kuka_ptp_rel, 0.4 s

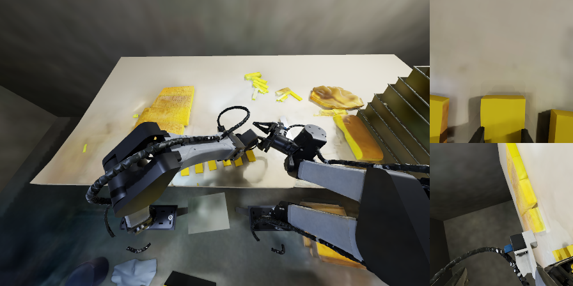R joints -13 83 18 49 -64 91, 317 -167 157, 61 78 -12, -28 7 -96, 60. L joints -56 119 78 -40 -23 -69, 281 -52 21, 41 10 -91, 25 -97 0, 31. Camera 45 -15 571, 46 1 -89, 0 -100 -1

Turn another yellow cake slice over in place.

L: PTP_REL {A1 -0.05, A2 -1.80, A3 1.78, A4 -3.49, A5 0.01, A6 -0.06}
L: GRIP(48.8)
